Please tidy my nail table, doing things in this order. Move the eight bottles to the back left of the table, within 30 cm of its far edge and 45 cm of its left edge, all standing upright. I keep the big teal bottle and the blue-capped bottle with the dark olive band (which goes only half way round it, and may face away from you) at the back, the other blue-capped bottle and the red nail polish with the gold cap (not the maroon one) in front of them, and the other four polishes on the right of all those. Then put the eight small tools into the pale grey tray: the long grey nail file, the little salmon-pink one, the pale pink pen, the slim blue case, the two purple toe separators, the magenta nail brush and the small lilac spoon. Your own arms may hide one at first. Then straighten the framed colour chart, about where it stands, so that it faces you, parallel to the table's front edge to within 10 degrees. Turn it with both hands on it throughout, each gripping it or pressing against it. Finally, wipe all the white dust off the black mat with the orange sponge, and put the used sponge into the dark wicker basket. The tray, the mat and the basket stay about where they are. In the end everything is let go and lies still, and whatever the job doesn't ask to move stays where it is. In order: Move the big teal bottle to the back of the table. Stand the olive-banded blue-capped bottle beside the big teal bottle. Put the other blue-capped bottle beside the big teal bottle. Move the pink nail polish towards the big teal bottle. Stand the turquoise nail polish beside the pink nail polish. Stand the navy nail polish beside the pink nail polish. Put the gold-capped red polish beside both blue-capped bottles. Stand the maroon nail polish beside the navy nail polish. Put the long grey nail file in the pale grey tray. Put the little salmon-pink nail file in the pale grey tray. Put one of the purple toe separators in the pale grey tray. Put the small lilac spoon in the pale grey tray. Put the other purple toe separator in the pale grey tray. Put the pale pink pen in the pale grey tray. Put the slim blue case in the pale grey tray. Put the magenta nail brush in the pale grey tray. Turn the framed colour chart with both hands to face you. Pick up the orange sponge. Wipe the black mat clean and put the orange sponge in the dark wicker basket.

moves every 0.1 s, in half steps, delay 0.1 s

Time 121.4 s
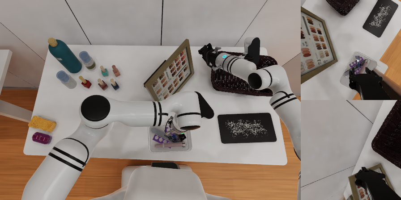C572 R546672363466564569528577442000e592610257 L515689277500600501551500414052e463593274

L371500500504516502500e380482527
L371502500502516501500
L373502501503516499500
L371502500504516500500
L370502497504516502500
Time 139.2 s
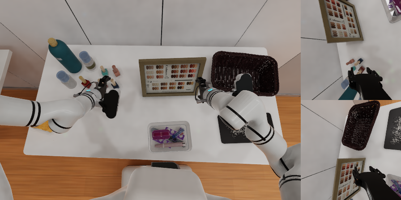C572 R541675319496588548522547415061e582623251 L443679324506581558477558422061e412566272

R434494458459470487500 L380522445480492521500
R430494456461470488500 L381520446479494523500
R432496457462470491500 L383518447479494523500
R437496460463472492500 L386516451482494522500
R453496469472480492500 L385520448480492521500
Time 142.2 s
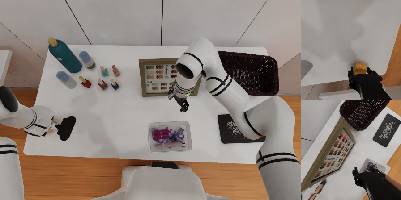C572 R519674304500600500556500417061e558606272 L370708288455588513472500404055e415582275

L502502501500500500460
L503502499500500500462
L503502499500500500462
L502500501500500500462
L502480501
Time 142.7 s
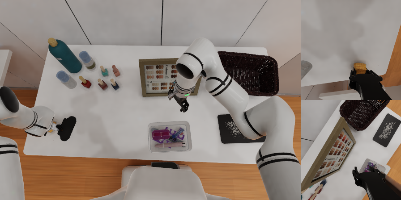C572 R519674304500600500556500417061e558606272 L370708288455588513472500404039e415581275

L500460500
L496450503
L496448503
L498468504
L498488504
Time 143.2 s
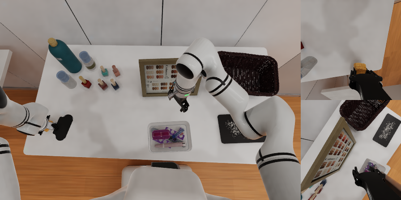C572 R519674304500600500556500417061e558606272 L370699287455588513472500404039e416573275

hold
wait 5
L518494505500508500490
L536490512500518500490
L572484527500532500490
L592476535500542500490
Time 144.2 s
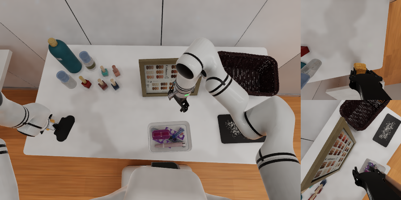C572 R519674304500600500556500417061e558606272 L375697289456588517463499407039e417570275

L612472541501550498490
L614470542501552498490
L616470541501552498490
L618470542500552500490
L622470539500554500490
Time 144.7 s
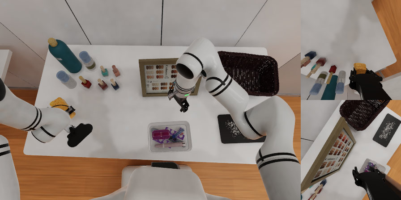C572 R519674304500600500556500417061e558606272 L399690298466588533430500429039e423564276

L623470542501554498490
L622474535501554498490
L622476530501554498490
L623484520500554500490
L624488514500554500490
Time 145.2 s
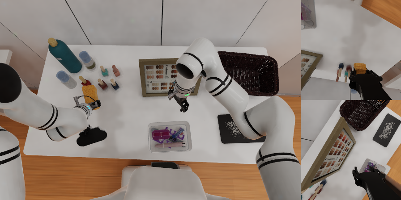C572 R519674304500600500556500417061e558606272 L432683308487588545403499474039e436557276

L626496501500556500490e530500500
L626502497501554498490e523506503
L623508486499552497490
L626512480500554500490
L627514479500554500490
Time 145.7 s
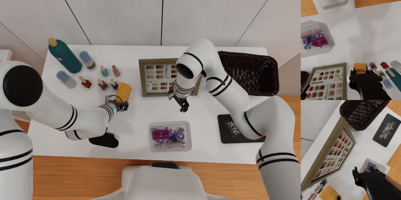C572 R519674304500600500556500417061e558606272 L461682308508588546402500518039e444557276

L628514477498554499490e528520503
L625512478500554500490e520520504
L623514477499550497490
L617516476498550499490
L614512477498548499490
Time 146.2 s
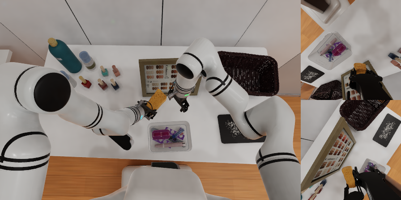C572 R519674304500600500556500417061e558606272 L495686302531588536425499566039e454561276

L588508483501536498490
L563506488501526498490e513518500
L531506492500514500490e501512503
L511502497
L502502496
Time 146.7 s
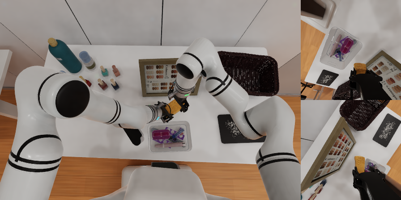C572 R519674304500600500556500417061e558606272 L511687299539588527444499583039e460564275

L502502496
L502502496
L504500497
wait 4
R500514500
R501530503
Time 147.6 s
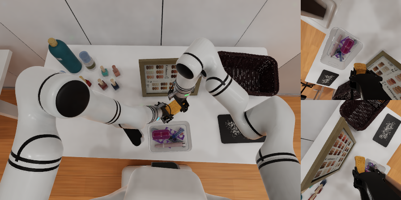C572 R519674304500600500556500417061e558606272 L512688299539588527444499583039e460565275

R504546500
R504554500
R503550499
R503542499
R503532499
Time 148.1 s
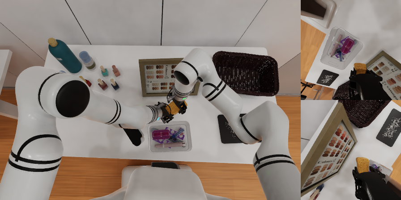C572 R519685304500600500556500417061e557610270 L512688299539588527444499583039e460565275

R504524497
R503514499500498500460
R503506499500498500460
R504502500498500499460
R503502499500500500462
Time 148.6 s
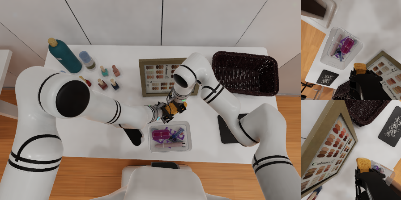C572 R519689304500600500557500418039e557612269 L512688299539588527444499583039e460565275

R504502502501500498462
R504502502501500498462
hold
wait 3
L500500500500500500524
L500500500500500500524
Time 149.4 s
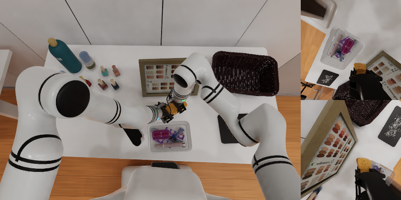C572 R519689304500600500557500418039e557612269 L512688299539588527444499583039e460565275

L500500500500500500520
L500500500500500500505
L500500500
L498500499
L500500500
L499500502
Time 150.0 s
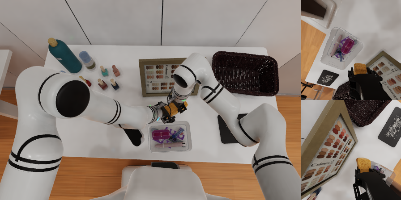C572 R519689304500600500557500418039e557612269 L512688299539588527444499583061e459564275

hold
L491484495
L485468490
R515498510 L465442484499502502500
R532498521 L448426479499506502500
R570500521500490500490 L414442484499516506500e409438488
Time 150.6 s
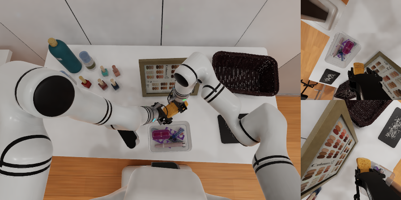C572 R521689305500600500558500418039e559612269 L507680295539589525445500584061e454557274

R596502515500478500490 L392462486497524510500
R606502488500466500490 L379476488495522509500
R601500463500454500490 L382478488497526510500
R602502452498450499490 L379478486494524511500
R603502455501450498490 L381478485495526509500
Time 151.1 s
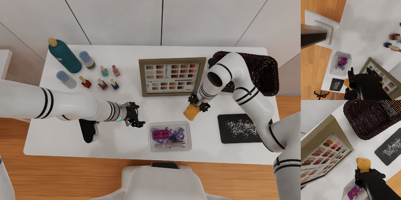C572 R543689303499600500581500441039e577613263 L479671291536592514468498595061e432545269

R602502452501452498490 L379478488497526510500
R600502451500452500490 L379478488496524512500e456474463
R601516454500450500490e583478437 L388478489497524510500
R601530454501452498490e574478433 L396478491498522508500
R585554459499462497490 L421484492498516508500
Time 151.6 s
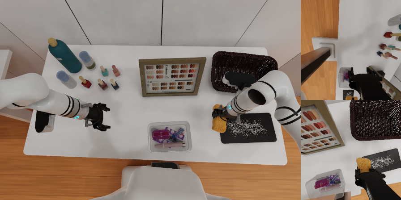C572 R568691292499600501599501487039e598611249 L450666286529596503494499600061e419539260

R567572468498470499490 L445490493497510505500
R537566481500486500490 L474494498499506502500
R515554492 L490498502
R500530500 Le515496506
R501510498 Le515496506
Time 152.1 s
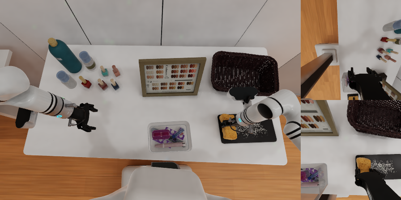C572 R579705286500600500600500505039e603613240 L440664286526596500501500600061e417538258

hold
hold
hold
hold
hold
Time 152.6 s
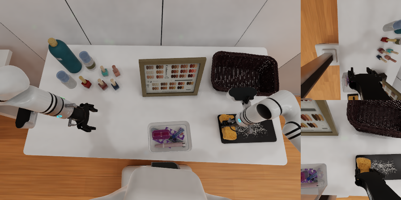C572 R579706286500600500600500505039e603613240 L440664285526597500501500600061e418538258

hold
hold
R500506500
R502512501
R503510499
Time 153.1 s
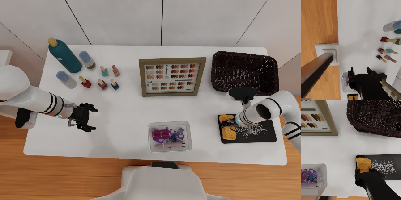C572 R579706286500600501600500505039e603614240 L440664286526597500501500600061e419537258

R503506499
R501504498
R501506498
R500506500
R502506501
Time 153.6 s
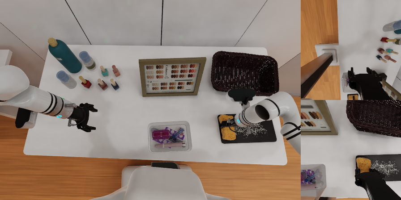C572 R579708286500600501600500505039e602614240 L440664286526597500501500600061e419537258

R502506501
R502504501
R500500500
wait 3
R515500501
R530500502
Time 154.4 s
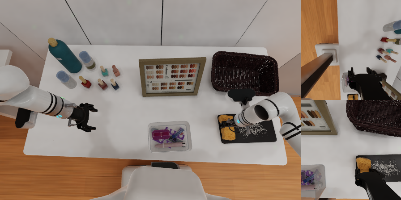C572 R579709286500600500600500505039e602615240 L440664286526597500501500600061e419537258

R542502502
R546502499
R533502497
R521502495
R509502496
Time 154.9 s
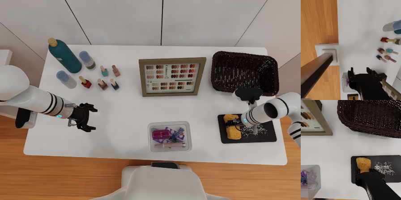C572 R585709287499600501600501505039e604613238 L440664286526597500501500600061e419537258

R508502497
R506502497
R506502497
R504500497
hold
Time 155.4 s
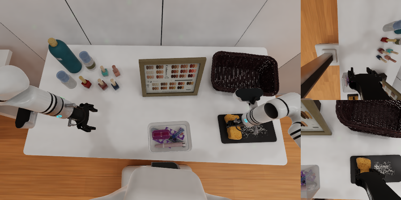C572 R586709287500600501600500505039e604613238 L440664286526597500501500600061e419537258

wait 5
R515500501
R533500502
R553500503
R564502502
R570502501
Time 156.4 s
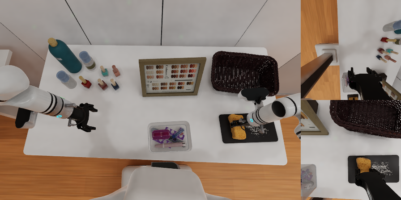C572 R592709287498600500600502506039e605612237 L440664286526597500501500600061e419537258

R567502502
R567502502
R567500502
R567500502
R565500505
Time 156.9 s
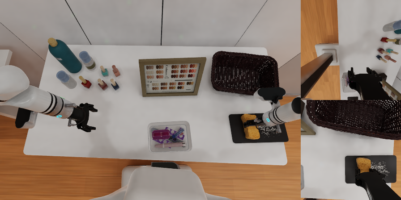C572 R607709287499600500600501505039e607609237 L440664286526597500501500600061e419537258

R562498506
R562498506
R556498505
R550498508
R528500508
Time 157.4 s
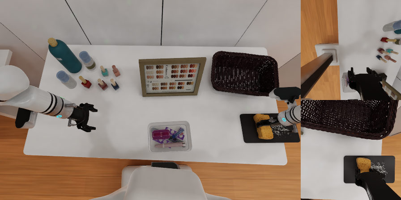C572 R621709287499600500600501505039e607608240 L440664286526597500501500600061e419537258

R510500507
R500500504
R500500504
R499500506
R500500504
R500500504
R500498504
R500498504
R498500504
R498500504
R498500504
R498500504
R482502504
R465504502498498499490
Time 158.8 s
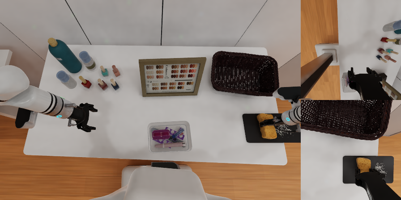C572 R624709288501600500600499504039e606607241 L440664286526597500501500600061e419537258

R449504498
R439502495
R437504491498496504490
R440504489498494504490
R443504488
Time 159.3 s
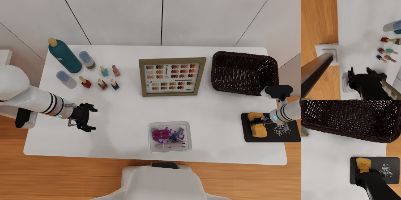C572 R612709290501600501600499506039e607608239 L440664286526597500501500600061e419537258

R447504488
R467504489
R472504490497496501490
R472506490
R469506490
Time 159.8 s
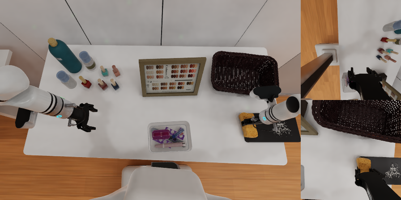C572 R603709289501600501600499508039e606610238 L440664286526597500501500600061e419537258

R475504491
R479504493
R481504492
R481504492
R479504493
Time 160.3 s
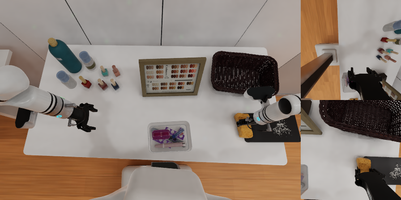C572 R598709289501600501600499508039e605611238 L440664286526597500501500600061e419537258

R479504493
R479502493
R483502493
R489502494
R492502494
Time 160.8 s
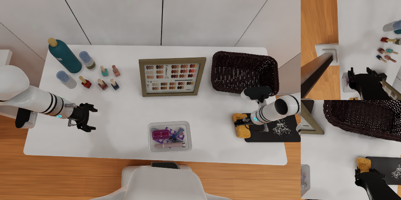C572 R595709289501600500600499509039e605611239 L440664286526597500501500600061e419537258

R492502494
R500500500500500500490
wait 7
R503484499
R505468498
R543470500500504500490
R579484496498508499490
R599494491499512497490
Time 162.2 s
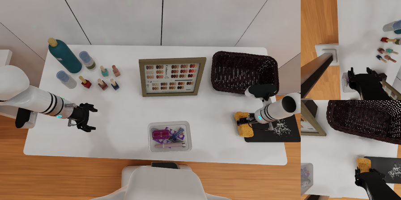C572 R596705289499600501600501509039e607609238 L440664286526597500501500600061e419537258

R597498492500512500490
R588506492498510499490
R575512495498510499490
R538516502
R513522500
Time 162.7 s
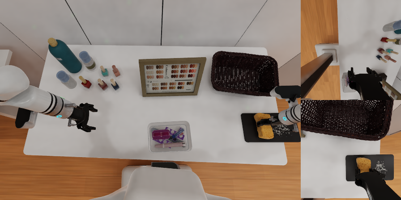C572 R620706288500600500600500501039e608606239 L440664286526597500501500600061e419537258

R499514502
hold
hold
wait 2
R503504499
R501504498
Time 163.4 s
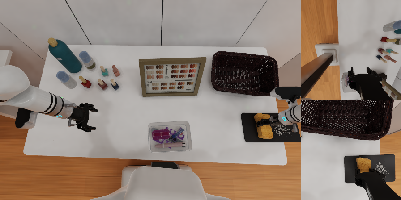C572 R620709288499600500600501500039e607608240 L440664286526597500501500600061e419537258

R501504498
hold
R501520498
R501524498
R490514497
R480502496
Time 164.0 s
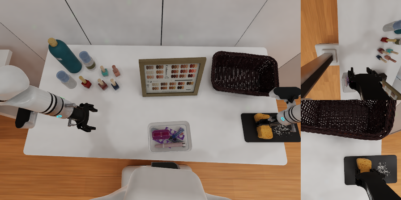C572 R620711288499600500600501501039e605608241 L440664286526597500501500600061e419537258

R471500496
R468502497
R476510494
R483514493
R479514493
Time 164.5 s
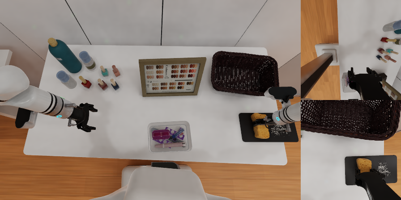C572 R617711289501600500600499501039e606609240 L440664286526597500501500600061e419537258

R472510494
R467506494
R465504493
R472504492
R484506492
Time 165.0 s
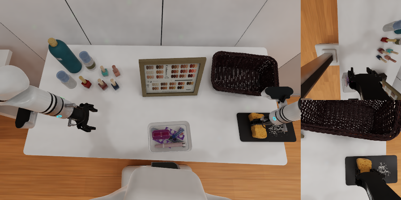C572 R614711289501600501600499501039e606609239 L440664286526597500501500600061e419537258

R489510492
R490512493
R500500500500500500490
hold
hold
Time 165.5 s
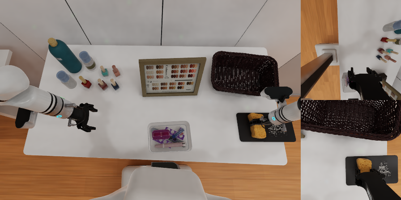C572 R613711289501600501600499501039e606610239 L440664286526597500501500600061e419537258

R499498497
R499496497
hold
hold
hold
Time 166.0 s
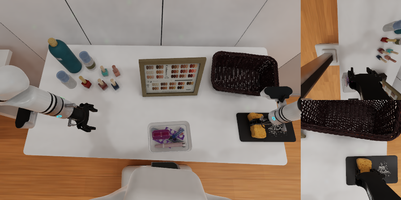C572 R613710289501600501600499501039e606609239 L440664286526597500501500600061e419537258

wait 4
R501504498
R501504498
R501504498
hold
R486518497
R471522496
R451516494499496502490
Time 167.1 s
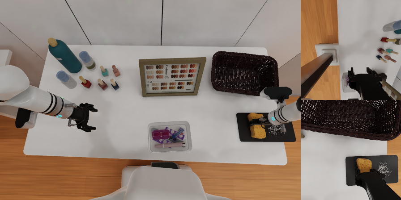C572 R613711289502600501600498500039e606610239 L440664286526597500501500600061e419537258

R429510492500496504490
R410504491498496508490
R413502488498494508490
R434504488497496505490
R433510490498492508490
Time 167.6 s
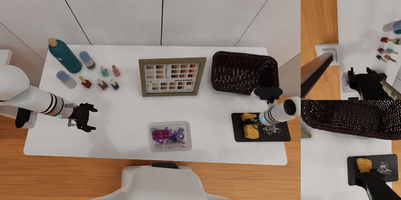C572 R605710289504600502600496500039e606611237 L440664286526597500501500600061e419537258

R459510492
R458510494
R461508493
R457512491e493508505
R456514493498496504490
